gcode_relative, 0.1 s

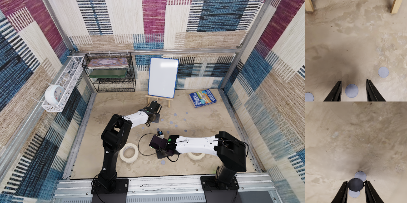R 169 5 47, 23 13 -97, 25 -97 -7, 24. L 433 47 37, 51 -17 -85, -27 -96 3, 39. Camera -120 55 908, 63 0 -78, -3 -100 -2

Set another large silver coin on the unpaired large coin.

T1 G91 G1 X-0.9 Y-1.9 Z-7.6 A-1.2 B0.7 C0.3 S12.7
T2 G91 G1 X-1.5 Y1.3 Z-6.5 A0.6 B0.6 C0.0 S40.0
